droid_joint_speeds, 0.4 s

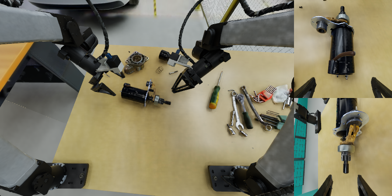R joints 12 129 93 -81 -53 -59, 304 -106 83, -43 72 -54, 64 -18 -75, 43. L joints -11 119 86 -67 45 96, 323 127 86, -26 -66 -70, -96 26 10, 93. Camera 100 2 450, 41 1 -91, 1 -100 -1

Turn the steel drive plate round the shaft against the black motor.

done
